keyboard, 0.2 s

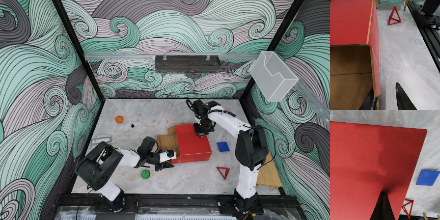R 213 766 457, 0 100 1, 99 0 16, 0. L 36 832 315, 84 54 1, 3 -3 -100, 30. Camera 884, 0 76 65, 100 0 0

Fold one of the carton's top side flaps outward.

L> d6 f1 s15 x1
